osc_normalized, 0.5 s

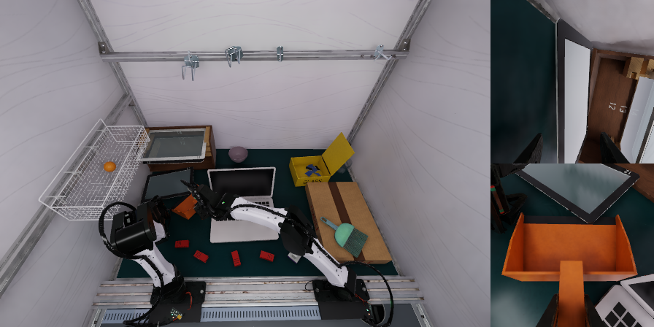R 315 249 107, 47 52 -71, 76 -65 3, 21. L 373 470 47, 87 31 -38, 34 17 93, 53. Camera -134 52 890, 66 0 -75, -1 -100 0

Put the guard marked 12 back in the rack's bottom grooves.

[0.000, 0.000, 0.000, 0.002, 0.002, -0.003, 1.00, 0.037, 0.015, -0.096, 0.005, 0.012, -0.009, -0.20]
